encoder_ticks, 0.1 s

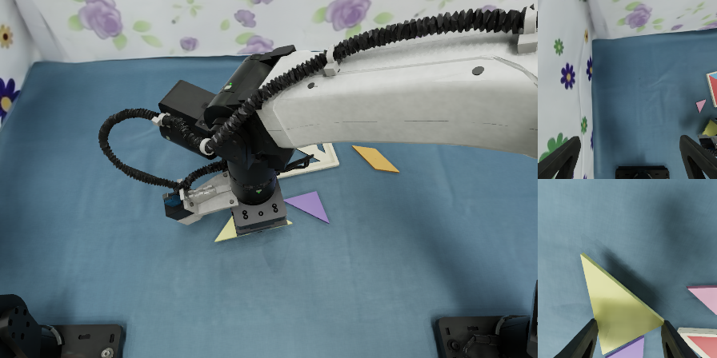R joints 62 120 88 -57 0 -42, 188 38 35, 1 1 -100, 97 23 1, 58. L joints 12 78 99 -85 6 12, 277 351 316, 46 -1 -89, -2 -100 0, 94. Camera -5 31 497, 47 -3 -88, -2 -100 3
2749,3414,3051,1397,2050,1573,58,2187,2937,3177,1085,2115,2184,94

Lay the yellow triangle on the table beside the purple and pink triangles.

2744,3449,3051,1411,2046,1579,55,2187,2937,3177,1085,2115,2184,94
